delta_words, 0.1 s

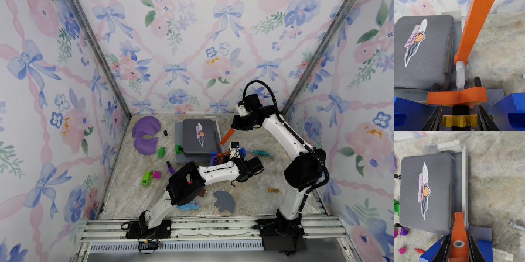R 200 673 563, -34 85 41, 94 33 10, 20. L 165 777 442, -16 53 83, 98 14 10, 42. Camera 900, 0 78 62, 100 0 0

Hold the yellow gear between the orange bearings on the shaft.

R up 1 near 13 ccw 1 tipleft 1 close 14 L right 0 open 1
